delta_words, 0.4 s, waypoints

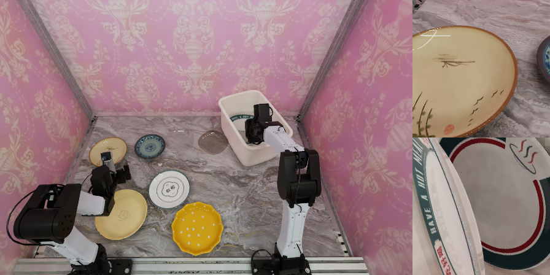R 199 776 657, -13 77 62, 9 64 -77, 5. L -390 816 493, -18 39 90, 98 4 18, 93. Camera 883, 0 78 62, 100 0 0

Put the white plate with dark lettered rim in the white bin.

R right 2 down 15 near 2 tipnear 1 tipright 1 open 15 L right 0
